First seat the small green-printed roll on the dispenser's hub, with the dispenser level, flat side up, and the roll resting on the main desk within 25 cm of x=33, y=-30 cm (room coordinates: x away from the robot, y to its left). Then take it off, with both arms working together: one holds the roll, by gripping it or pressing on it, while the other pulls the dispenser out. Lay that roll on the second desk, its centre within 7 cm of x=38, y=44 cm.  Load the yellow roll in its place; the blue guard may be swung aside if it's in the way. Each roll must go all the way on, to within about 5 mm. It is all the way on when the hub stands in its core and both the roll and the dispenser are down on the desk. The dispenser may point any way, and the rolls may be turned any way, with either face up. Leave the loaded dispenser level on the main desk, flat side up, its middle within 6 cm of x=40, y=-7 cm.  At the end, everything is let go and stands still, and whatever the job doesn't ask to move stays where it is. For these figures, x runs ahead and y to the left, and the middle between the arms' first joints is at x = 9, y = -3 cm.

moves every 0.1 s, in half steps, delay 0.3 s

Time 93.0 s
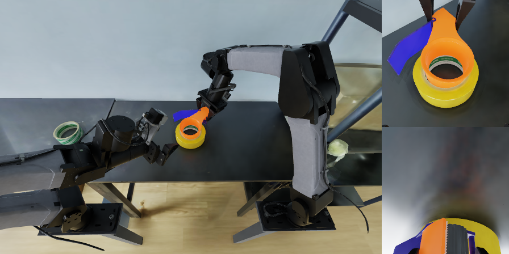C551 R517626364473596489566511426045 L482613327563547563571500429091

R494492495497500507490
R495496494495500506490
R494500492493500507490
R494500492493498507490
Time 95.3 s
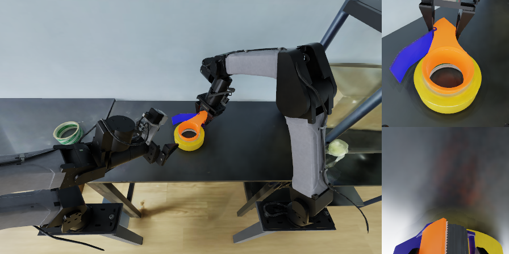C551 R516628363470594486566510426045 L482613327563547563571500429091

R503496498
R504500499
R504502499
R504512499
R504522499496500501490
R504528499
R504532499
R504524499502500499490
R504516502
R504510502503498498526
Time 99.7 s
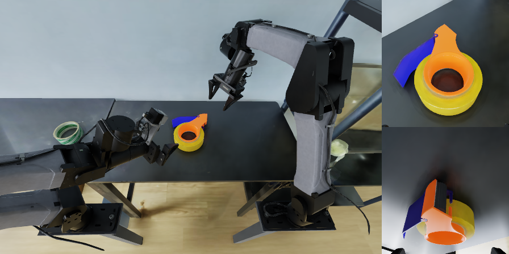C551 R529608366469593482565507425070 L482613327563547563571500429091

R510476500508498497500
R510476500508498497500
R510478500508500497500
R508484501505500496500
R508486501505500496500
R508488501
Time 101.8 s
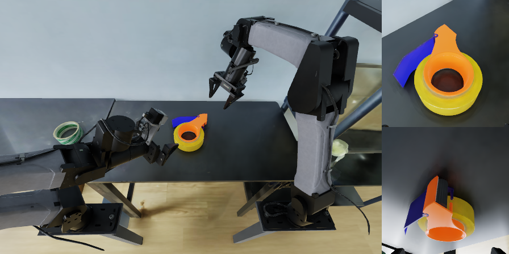C551 R529605366468593484566509425070 L482613327563547563571500429091

R506498501
R506498501
R506498501
R506498501
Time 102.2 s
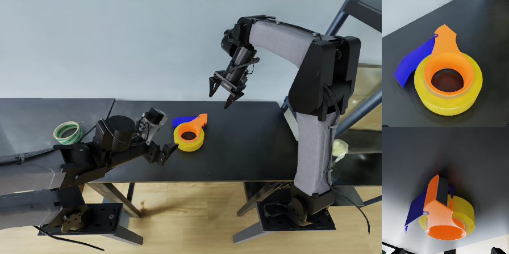C551 R529605366468593484566509425070 L482613327563547563571500429091

done
